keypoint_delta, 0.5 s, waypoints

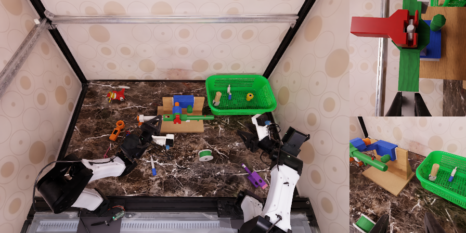R 291 678 361, -53 36 77, 83 2 56, 43. L -69 706 427, 50 -4 86, 3 100 3, 14. Camera 912, 0 85 53, 100 0 0

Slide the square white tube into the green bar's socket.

R500500500496500497504500503 L505498500500498500501509501
